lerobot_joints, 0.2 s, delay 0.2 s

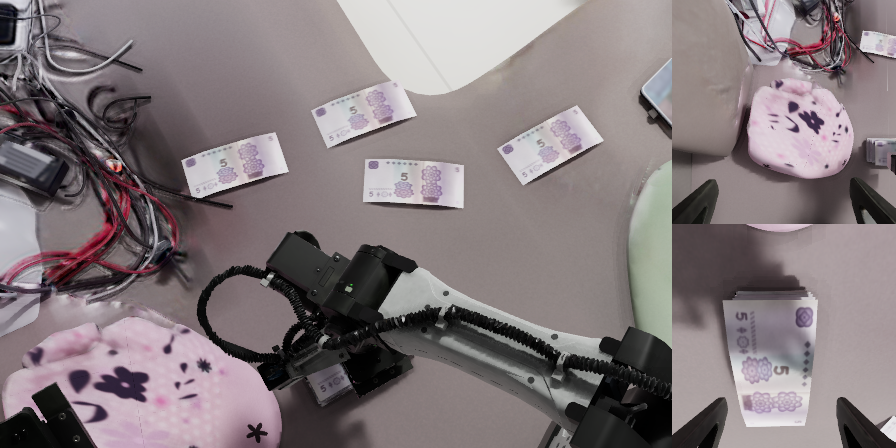R joints 28 92 63 -59 0 -61, 246 -70 74, 3 1 -100, 100 -1 3, 79. L joints 13 78 99 -83 7 10, 283 245 305, 48 -2 -88, 1 -100 2, 94. Camera 113 32 950, 29 -17 -94, -50 -87 0
{"right_j1.pos": 27.8, "right_j2.pos": 91.5, "right_j3.pos": 62.8, "right_j4.pos": -59.4, "right_j5.pos": 0.3, "right_j6.pos": -61.3, "right_grip.pos": 84, "left_j1.pos": 13.0, "left_j2.pos": 78.2, "left_j3.pos": 98.5, "left_j4.pos": -82.8, "left_j5.pos": 7.0, "left_j6.pos": 10.5, "left_grip.pos": 100}

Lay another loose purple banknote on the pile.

{"right_j1.pos": 6.5, "right_j2.pos": 103.0, "right_j3.pos": 77.8, "right_j4.pos": -64.5, "right_j5.pos": 0.6, "right_j6.pos": -66.0, "right_grip.pos": 85, "left_j1.pos": 13.0, "left_j2.pos": 78.2, "left_j3.pos": 98.5, "left_j4.pos": -82.8, "left_j5.pos": 7.0, "left_j6.pos": 10.5, "left_grip.pos": 100}
